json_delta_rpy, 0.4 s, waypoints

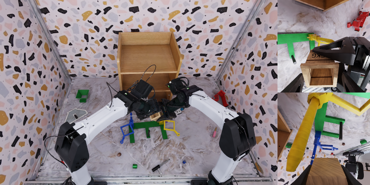R 313 -51 164, -4 63 -78, -96 -23 -14, 48. L 303 -26 213, 25 -55 -80, 10 -80 59, 64. Camera -127 69 883, 64 -3 -77, -2 -100 2

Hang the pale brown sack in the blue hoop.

{"right": {"position": {"x": -1.0, "y": -0.7, "z": -1.0}, "rotation": {"roll": -0.3, "pitch": 0.3, "yaw": -0.1}, "grip": 0.44}, "left": {"position": {"x": -0.2, "y": 0.9, "z": -4.9}, "rotation": {"roll": 0.7, "pitch": 0.7, "yaw": 0.3}, "grip": 0.49}}
